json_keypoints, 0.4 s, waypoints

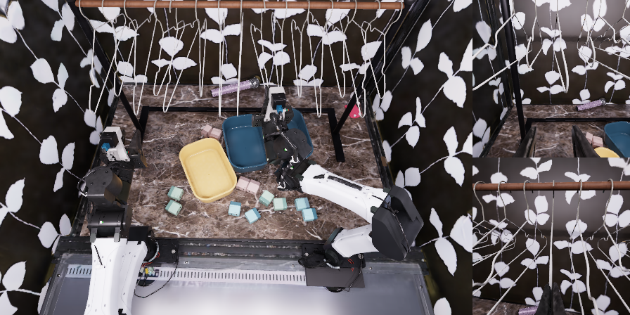R 346 -63 413, 94 14 30, 14 -99 1, 3. L 244 308 342, 100 1 5, 1 -100 0, 35. Camera -170 9 961, 49 1 -87, 3 -100 0
{"right": {"points": [232.6, -78.9, 377.4, 344.3, -51.1, 413.2, 347.6, -73.9, 413.4]}, "left": {"points": [124.3, 306.6, 336.8, 244.5, 280.4, 342.3, 243.8, 335.9, 342.2]}}

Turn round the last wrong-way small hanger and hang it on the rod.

{"right": {"points": [230.7, -76.5, 382.5, 344.3, -53.7, 415.2, 346.5, -73.6, 415.5]}, "left": {"points": [124.3, 306.6, 336.9, 244.5, 280.2, 342.3, 243.8, 336.0, 342.2]}}
